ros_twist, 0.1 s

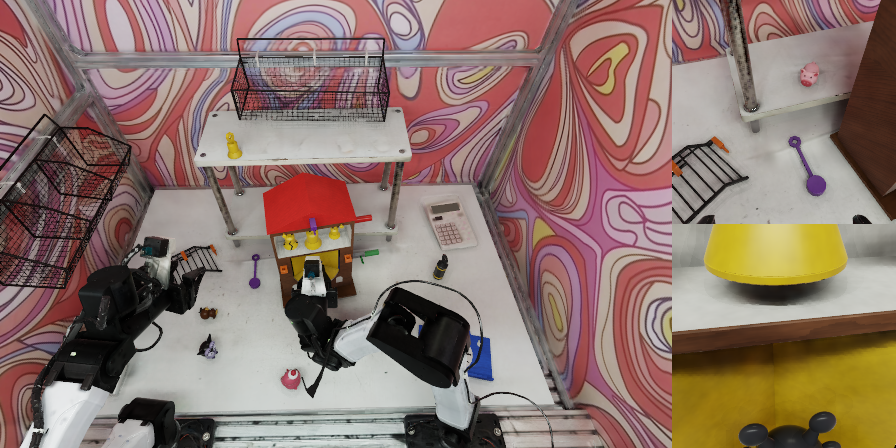R 334 -13 127, 99 0 -15, 0 -100 1, 27. L 263 246 253, 88 -24 -42, -26 -96 0, 55. Camera -123 -58 873, 63 -1 -78, -2 -100 -1

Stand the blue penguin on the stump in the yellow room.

right_twist: {linear: {x: 0.000, y: 0.000, z: 0.000}, angular: {x: 0.00, y: 0.00, z: 0.00}}
right_gripper: {position: 0.019}
left_twist: {linear: {x: 0.000, y: 0.000, z: 0.000}, angular: {x: 0.00, y: 0.00, z: 0.00}}
left_gripper: {position: 0.056}
